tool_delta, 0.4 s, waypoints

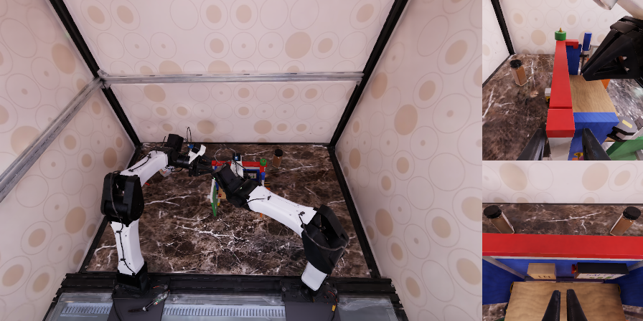R -24 685 490, 2 57 82, 100 0 -3, 6. L -133 688 542, 97 24 -6, -6 -2 -100, 39. Camera 885, -1 77 64, 100 1 0

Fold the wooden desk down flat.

R500500500500500500499 L494497499503497501499
